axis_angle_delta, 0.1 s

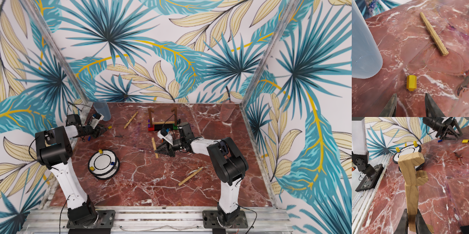R 298 20 120, -15 94 -30, 93 3 -36, 11. L 499 378 36, 60 -53 -60, -65 -76 0, 37. Camera -110 -60 911, 63 -2 -78, 0 -100 2

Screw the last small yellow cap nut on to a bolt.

right position: 0.0 0.0 0.0; gripper: 0.0
left position: 0.7 -0.4 0.8; rotation: -0.52 -0.78 -0.35 3.8; gripper: 3.9
